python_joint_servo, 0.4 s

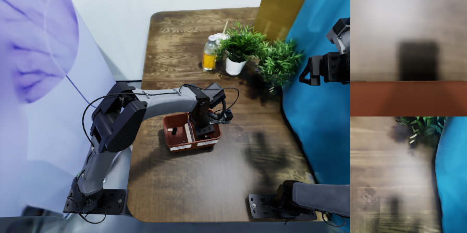R joints -13 77 98 -83 -6 -12, 277 -356 322, 49 0 -87, 0 -100 0, 89. L joints -52 128 97 -47 8 24, 270 -82 26, 1 -25 -97, -98 -21 4, 0. Camera -73 4 667, 55 5 -84, 3 -100 -4
right.servo_j([-0.231, 1.337, 1.718, -1.448, -0.110, -0.207])
right.gripper.move(0.089)
left.servo_j([-0.915, 2.242, 1.699, -0.821, 0.144, 0.425])
left.gripper.move(0.000)

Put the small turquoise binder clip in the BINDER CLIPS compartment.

right.gripper.move(0.091)
left.servo_j([-0.896, 2.223, 1.633, -0.737, 0.263, 0.472])
